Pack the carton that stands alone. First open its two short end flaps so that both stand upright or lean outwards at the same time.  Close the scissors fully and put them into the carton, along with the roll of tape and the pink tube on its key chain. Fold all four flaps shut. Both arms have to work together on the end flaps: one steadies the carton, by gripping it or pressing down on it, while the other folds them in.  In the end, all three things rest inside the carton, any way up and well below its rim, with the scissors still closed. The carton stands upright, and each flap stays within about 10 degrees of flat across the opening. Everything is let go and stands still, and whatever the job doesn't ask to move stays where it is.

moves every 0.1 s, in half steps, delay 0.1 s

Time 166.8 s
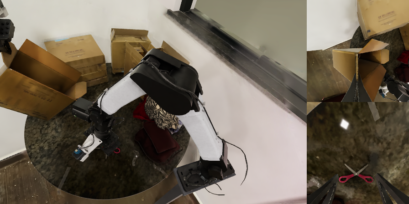C550 R477658317491599489421499561086 L407584358490594533597502524002

R498534489
R499532490
R499530490
R500530488
R500530488
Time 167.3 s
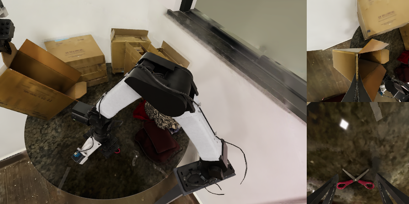C550 R477661316490599490421499561086 L407584358490594533597502524002

R499530490
R501524491
R502518494
R502514494
R502512494
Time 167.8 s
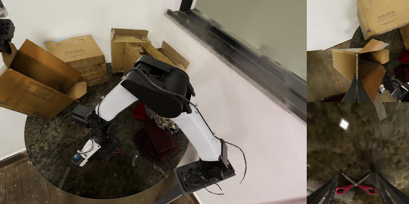C550 R476664316490599490421499561086 L407584358490594533597502524002

R502512494
R504512493
R505510496
R506506499
R506504499
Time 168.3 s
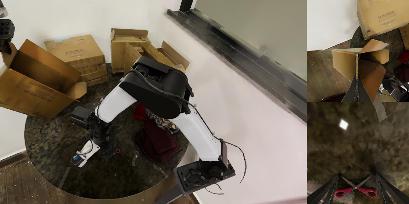C550 R476665315490599490422498562086 L407584358490594533597502524002

R506502499
R506502499
R506502499
R506502499498500499495
R506502499498500499495
R503502499498500499492
R502500501500500500492
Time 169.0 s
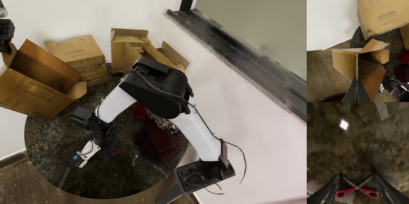C550 R476665315491599489422499563081 L407584358490594533597502524002

R501500503500500500492
R501500503500498500492
R501500503500500500492
R501500503500500500492
R500500500500500500492
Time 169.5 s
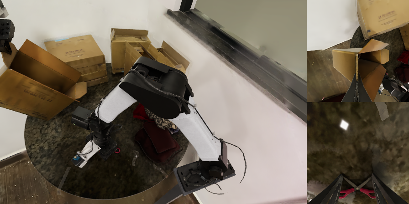C550 R476665314490599489422500563065 L407584359490594533597502524002

R500500500500500500492
R500500500500498500492
R499500502500500500492
R500500500500500500492
R500500500500498500492
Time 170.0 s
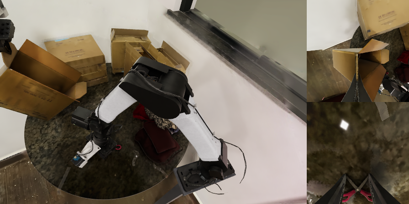C550 R476665314491599489422500563050 L407584359490594533597502524002

R500500500500498500492
R500500500500500500492
R500500500500500500492
R499500502500500500492
R499500502500500500492
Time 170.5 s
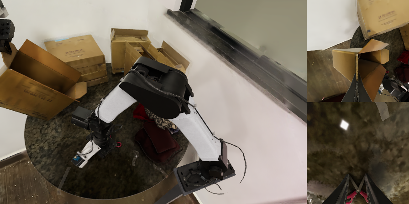C550 R476665314491599489422500562035 L407584359490594533597502524002

R500500500500500500492
R498500499502498501492
R498500499502500501492
R499500502502500501492
R498500503502500501492
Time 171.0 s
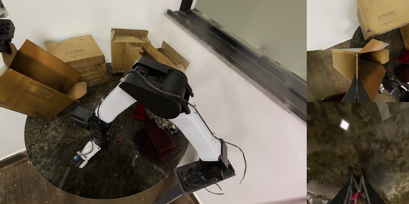C550 R477665314491599489422500562021 L407584359490594533597502524002

R498500503502500501492
R496500502502500501492
R496500502502500501494
R495500504502500501495
R494500506502500501495
